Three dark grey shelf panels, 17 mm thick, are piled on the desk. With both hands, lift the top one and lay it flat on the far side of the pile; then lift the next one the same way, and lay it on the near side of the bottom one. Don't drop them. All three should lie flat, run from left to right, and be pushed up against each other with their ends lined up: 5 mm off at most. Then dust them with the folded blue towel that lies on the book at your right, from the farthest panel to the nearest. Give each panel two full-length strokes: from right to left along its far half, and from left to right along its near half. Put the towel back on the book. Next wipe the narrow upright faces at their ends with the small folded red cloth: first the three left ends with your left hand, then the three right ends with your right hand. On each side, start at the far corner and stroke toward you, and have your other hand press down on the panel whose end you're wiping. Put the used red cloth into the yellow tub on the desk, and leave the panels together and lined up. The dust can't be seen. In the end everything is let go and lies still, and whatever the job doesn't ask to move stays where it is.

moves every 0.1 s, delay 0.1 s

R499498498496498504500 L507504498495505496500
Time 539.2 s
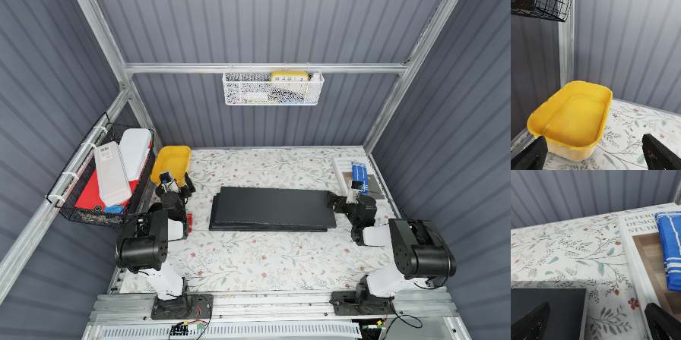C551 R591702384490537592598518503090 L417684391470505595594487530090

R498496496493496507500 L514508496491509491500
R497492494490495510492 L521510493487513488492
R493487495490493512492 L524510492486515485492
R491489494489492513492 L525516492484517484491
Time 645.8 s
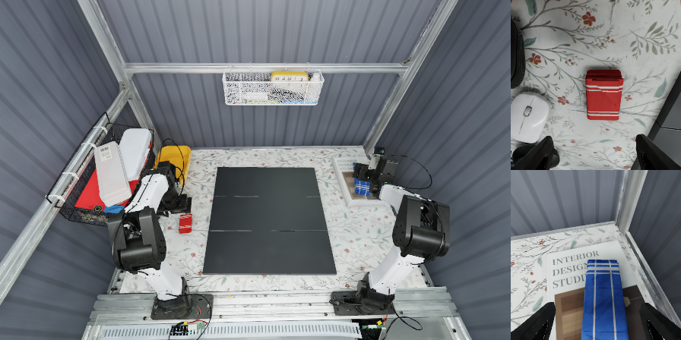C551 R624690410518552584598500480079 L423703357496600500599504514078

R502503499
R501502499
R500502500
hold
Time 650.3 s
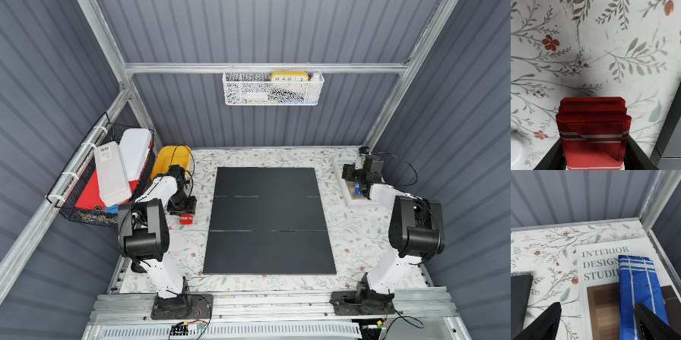C551 R608693412509556583599499490067 L429712364499600504600501502051

R457512496491492498494 L509491532504523509500
R457510498492492498491 L509494533504524509500
R456508500492491498494 L508493535505524509500
R456505502493491498491 L507491539506524510500
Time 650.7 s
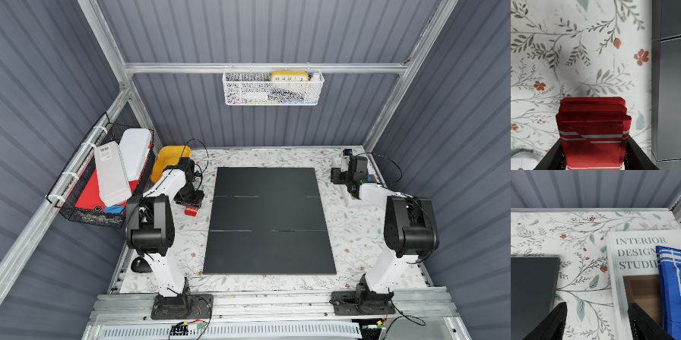C551 R593698410502562578600497500056 L434710373495600507597507479051

R456503503493492498494 L507491541507525510500
R456504502493492497491 L506492541507525510500
R457506501493492498494 L505493541507525509500
R457507499493492498492 L503493541508525509500
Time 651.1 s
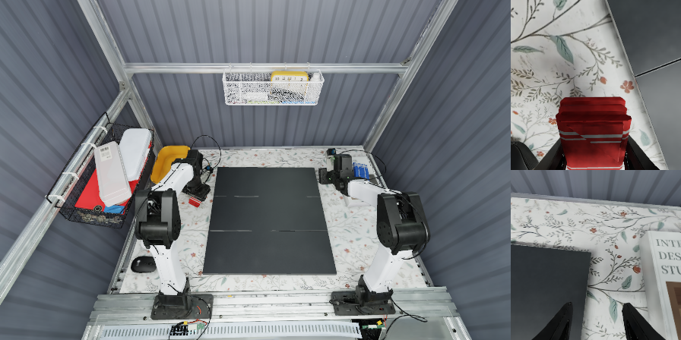C551 R578700411495567574599496511045 L438709384491599514589514456051

R457507499492492498494 L502493542508525509500
R456506499492492498491 L501494542508525509500
R456505500493492498494 L501494544509525509500
R456505499493492498491 L500495544509526509500
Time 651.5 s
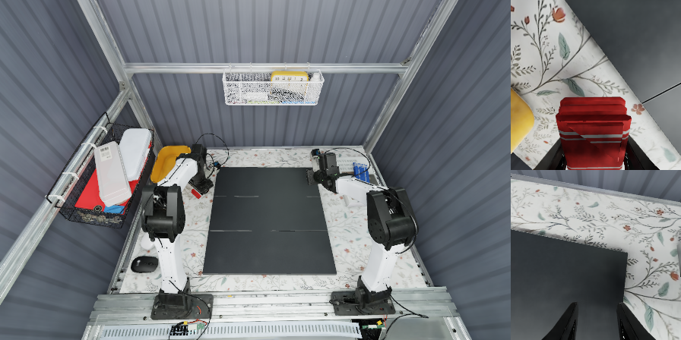C551 R564703412488571569598496521035 L440709395490597521575522437051

R457507498492492498494 L500495544509526509500
R457507498492492498491 L499495545509526509500
R457507497492492498494 L497496545509526509500
R456507496491492498491 L496496544509526509500
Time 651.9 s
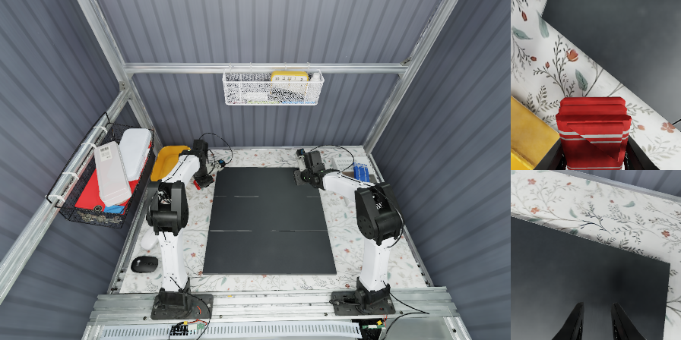C551 R550706413483575564595496530024 L440710406490595529555530422051

R455507496491491498494 L494497544509526509500
R455507495491491498491 L494497544509526508500
R456508494491491497494 L493497544509526507500
R459509493491491497494 L493497542508524506500
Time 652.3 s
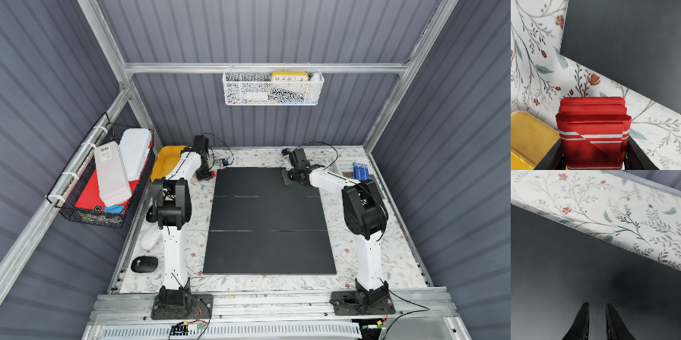C551 R535708414479579558592496539013 L440711417491593537531538413051

R464508492491492498500 L494497537508522505500
R470507491492493498500 L496496532507519504500
R482504491493495498500 L498496521505514503500
R484502492494496499495 L499495520505512502500
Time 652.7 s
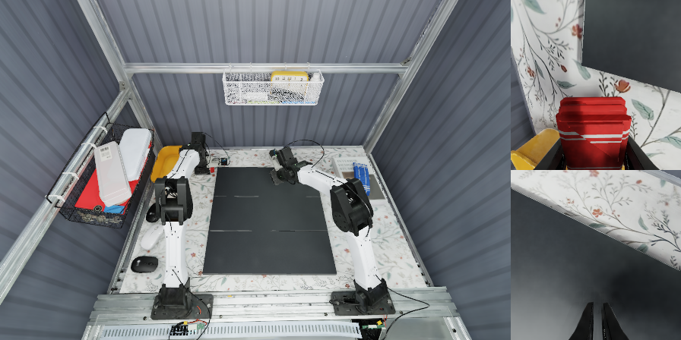C551 R524711414476582552589497546007 L438712426494590542511543410051

R485502493495496499495 L499496517504510502500
R483501494495496499500 L498497517504509501500
R483502493495496499500 L497499514503507501500
R485502493495496499500 L496500511502506501500
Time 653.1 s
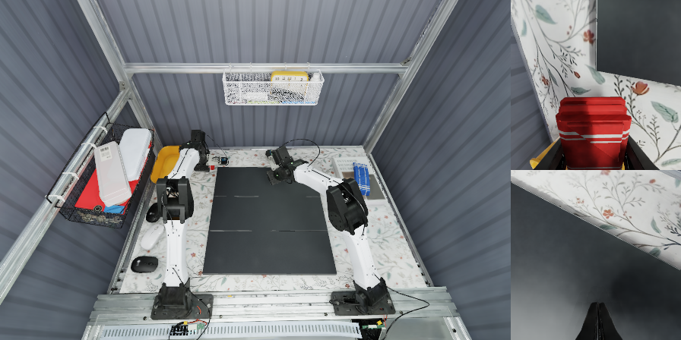C551 R521712414475583549588498548000 L438711430496589546501546411051

R487501493496496499500 L496499511502506501500
R487501493496496500500 L497499511502506500500
R487501493496496500500 L497499511502506500500
R488500493496496500500 L497499508502504500500
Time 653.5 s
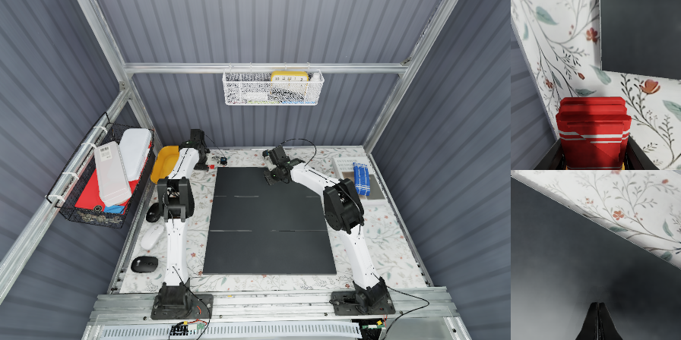C551 R518712414475584547587498549000 L438711433497588547495547412051

R491499494497497499500 L498499505502503499500
R494499494497498499500 L498499504
R495499494497498499500 L498499504
R495499494498498499500 L498499504
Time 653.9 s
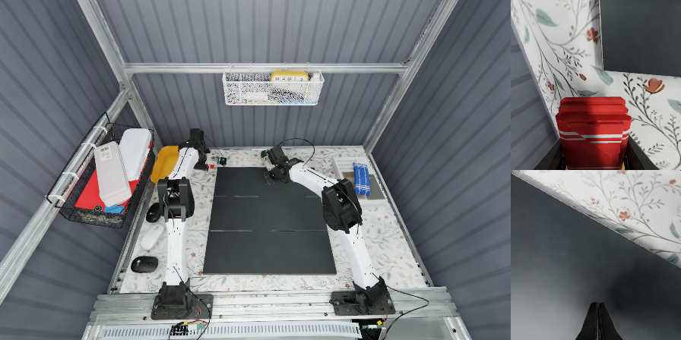C551 R516713414474585546586499550000 L438712434498588547493547412051

R495499494498498500500 L498499504
R495499495 L498499504
R497499497 L499499504
R499498499 L500499503
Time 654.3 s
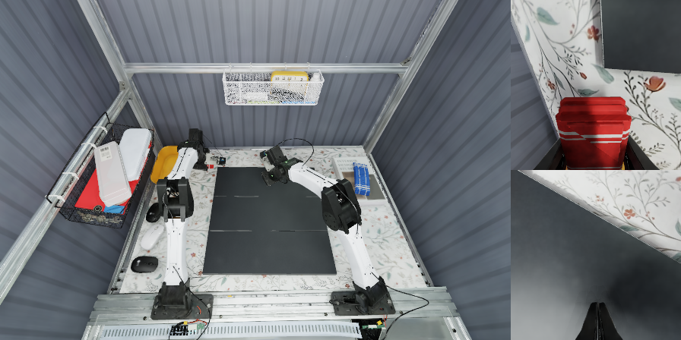C551 R515712412474586545586499551000 L437711434499588547493547412051

L501499502
hold
hold
hold
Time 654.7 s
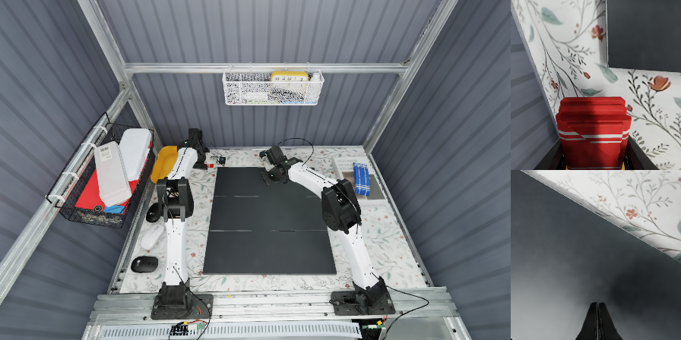C551 R515712412473586544586500552000 L437711434499587549493548413051

hold
R500508501 L502509500500499501500
R500515501 L504517500
R500519500 L507521500
R501522499499500499500 L507519500
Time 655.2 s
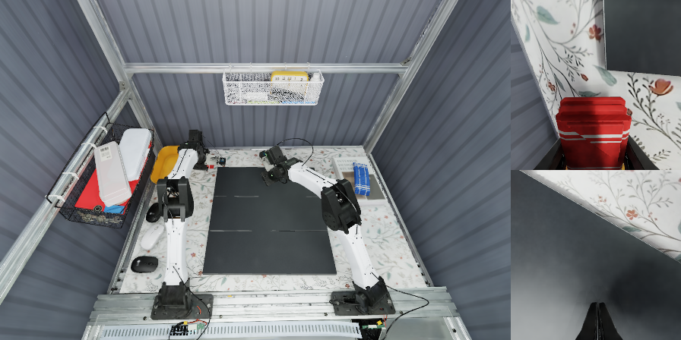C551 R515713412473586544586500552000 L437714434499587548493548413051

R502522496498500498500 L507510502
R503519495498500498500 L507506501
R505519493496500497500 L509504500
R506522491495500497500 L512504499
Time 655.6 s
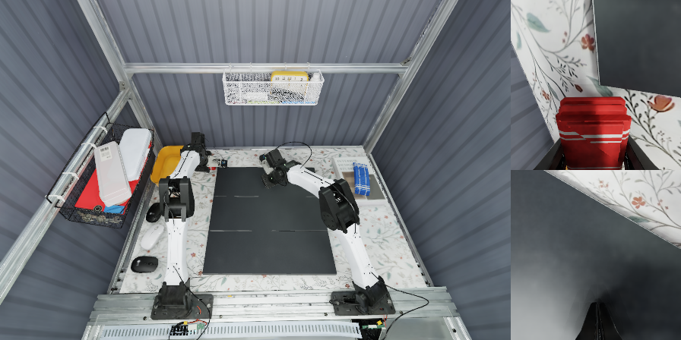C551 R515718412474587543586500552000 L439716435500587549492549413051

R509528486493500495500 L509507482492498502500
R511535482490500494500 L506509466485498502500
R512536481490500493500 L501510463483497502500
R512536481490500493500 L501507454481498501500
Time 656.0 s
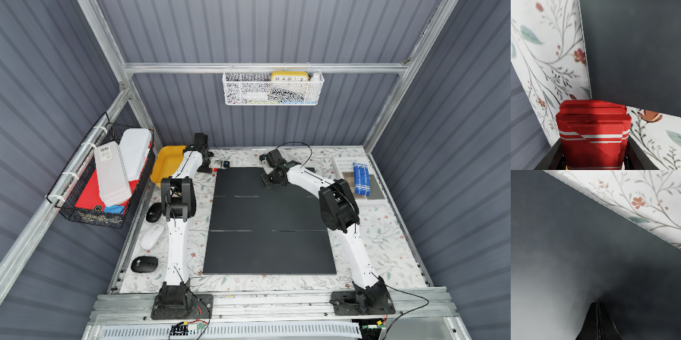C551 R515718412474587543586500552000 L441718432499589545492545411051

R512536481490500493500 L502503449480498501500
R512536481490500493500 L502502446479499501500
R512536481490500494500 L502503439477499501500
R512536481490500494500 L502503435477500501500
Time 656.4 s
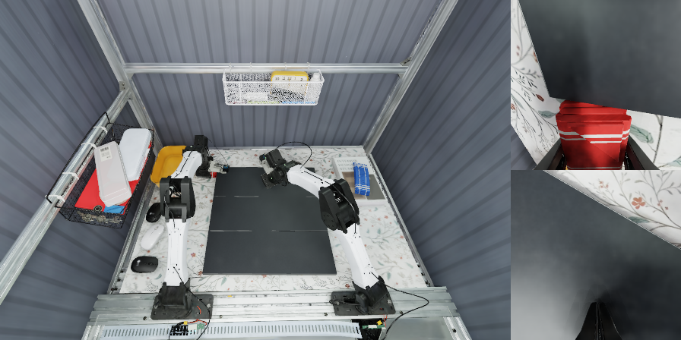C551 R515718412474587543586500552000 L441720424499594535493535406051

R512536481490500493500 L502503434477500501500
R512536481490500493500 L503503432478500501500
R512536481490500493500 L503503432479500501500
R512536481490500494500 L502503434480501501500
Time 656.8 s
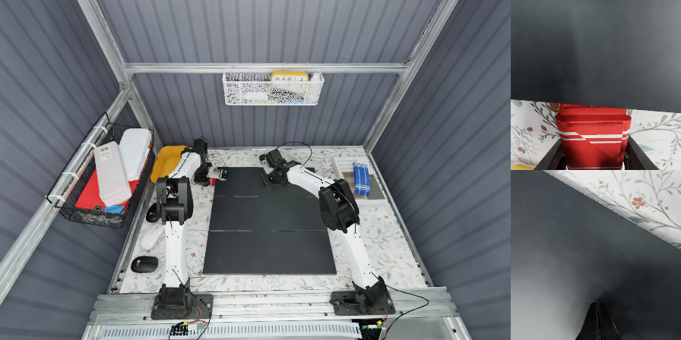C551 R515718412474587543586500552000 L441721411499598522494522403051

R512535481490500494500 L503502434481501501500
R512536481490500493500 L503502433483501501500
R512536481490500493500 L503502434483501501500
R512536481490500493500 L503501450486500501500
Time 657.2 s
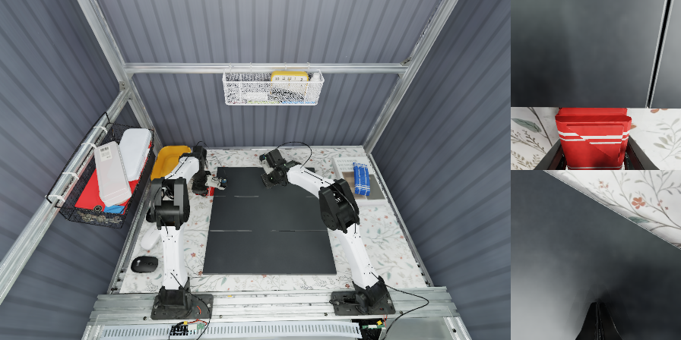C551 R515718412474587543586500552000 L441721397498599511494511401051

R512536481490500493500 L503500467490500501500
R507523488494500496500 L500500475491500501500
R503510495498500498500 L497500476491500500500
R499498502502500501500 L494500476491500501500
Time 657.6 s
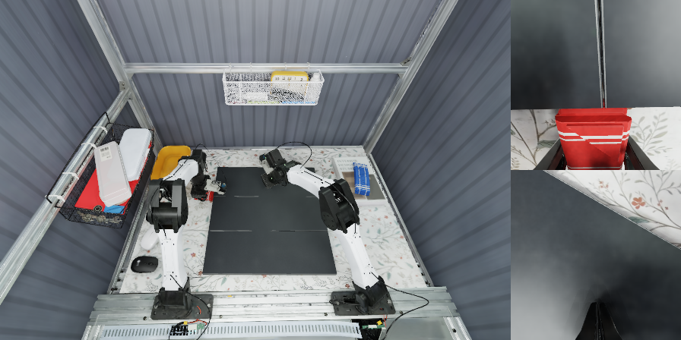C551 R515718412474587543586500552000 L441721392498600508494508401051

R499497502 L495500476491500501500
R499492488499498499500 L496500476491501500500
R500487473496496497500 L496500476491501500500
R500483463494495495500 L497500477491501501500
R500483451492493493500 L496500477491500501500
R500484448492493493500 L496500477492500501500
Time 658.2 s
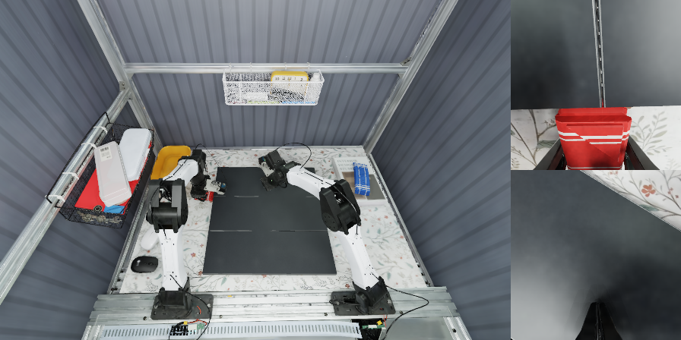C551 R515717406475589538584500554000 L441721392498600508493508401051

R503485448493493493500 L497500478492500501500
R505486450493494493500 L498499481493500501500
R506487451493494493500 L499499488495500500500
R505487452493494493500 L499499495
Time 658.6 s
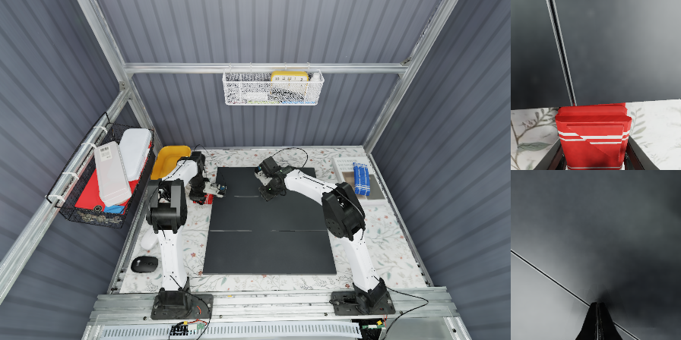C551 R513717390479594528580500560000 L440722387498600502493502400051

R506493451493494493500 L499498499
R506498452493494493500
R507502453493494493500
R507502468495497495500
